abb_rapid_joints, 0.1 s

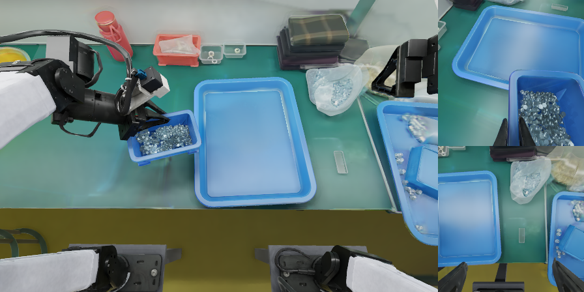R joints -14 78 98 -85 -5 -12, 272 -279 307, 45 0 -89, -1 -100 0, 92. L joints 4 88 60 -46 47 70, 316 131 142, 24 -71 -66, -95 -31 0, 11. Camera 59 3 557, 41 0 -91, 1 -100 0
T_ROB_R: MoveAbsJ [-13.6,77.7,98.1,-84.8,-5.3,-11.7], vmax, fine, tool0;
T_ROB_R: g_MoveTo 91.8;
T_ROB_L: MoveAbsJ [4.4,88.2,59.8,-46.5,47.3,69.7], vmax, fine, tool0;
T_ROB_L: g_MoveTo 10.6;

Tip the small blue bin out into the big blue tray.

T_ROB_L: MoveAbsJ [-2.4,82.9,54.7,-38.2,34.6,43.6], vmax, fine, tool0;
T_ROB_L: g_MoveTo 0.0;
